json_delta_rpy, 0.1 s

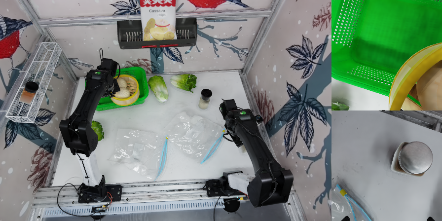R 204 -366 158, 12 -44 -89, -95 -32 3, 70. L 467 267 201, 42 24 -87, 39 -92 -7, 9. Camera -141 -18 969, 53 -1 -85, -4 -100 -2

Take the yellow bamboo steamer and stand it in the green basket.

{"right": {"position": {"x": -1.8, "y": -4.6, "z": -3.1}, "rotation": {"roll": -0.9, "pitch": -1.1, "yaw": -2.0}, "grip": 0.77}, "left": {"position": {"x": 6.6, "y": 11.2, "z": -1.0}, "rotation": {"roll": 0.1, "pitch": -0.1, "yaw": 0.5}, "grip": 0.00}}
